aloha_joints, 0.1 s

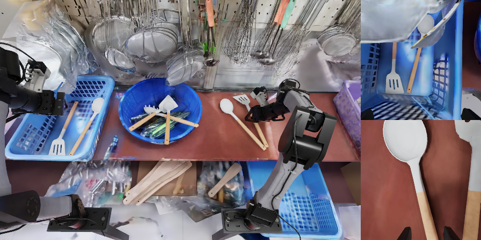R joints -19 115 86 -53 -29 -32, 410 -362 65, 28 43 -86, 30 -89 -35, 36. L joints 13 76 99 -84 6 12, 276 359 306, 48 2 -87, 0 -100 -3, 92. Camera -119 -38 825, 56 -1 -83, 1 -100 2
[0.222, 1.329, 1.735, -1.463, 0.097, 0.203, 1.00, -0.337, 2.000, 1.493, -0.919, -0.507, -0.553, 0.39]

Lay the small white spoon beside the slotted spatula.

[0.222, 1.329, 1.735, -1.463, 0.097, 0.203, 1.00, -0.151, 1.804, 1.352, -0.878, -0.387, -0.289, 0.39]
